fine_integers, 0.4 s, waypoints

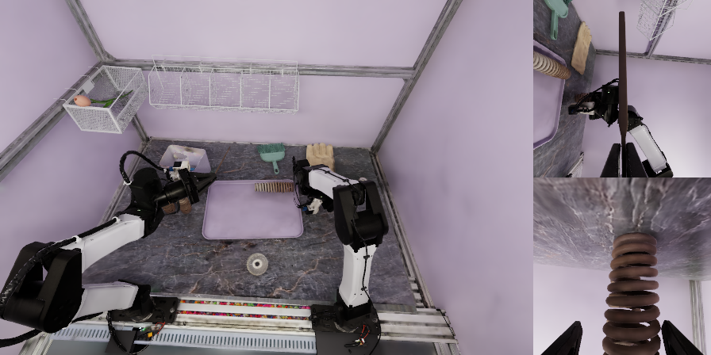R 389 -328 85, 20 -77 -61, 95 29 -6, 69. L 338 122 243, 56 -83 -8, 11 -2 99, 5. Camera -107 -62 824, 62 1 -79, 4 -100 1
38868,-32780,8507,13549,18977,-7438,6898,33844,12158,24254,15690,5514,3930,488

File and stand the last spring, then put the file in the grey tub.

39136,-31554,10257,13609,18361,-7142,6898,33856,12168,24245,15689,5523,3937,0
